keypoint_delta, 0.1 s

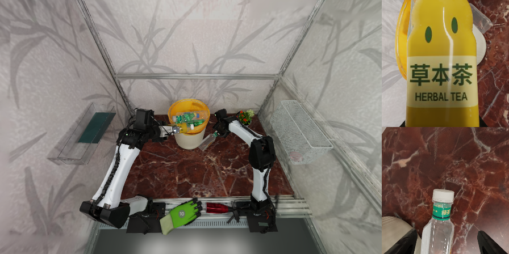R 221 782 602, 5 89 45, 76 26 -60, 69. L -120 551 434, 39 66 65, 10 67 -74, 46. Camera 888, 1 77 64, 100 -1 0

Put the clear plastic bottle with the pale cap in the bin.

R491506503510504498492503491 L501484501506486514509487501
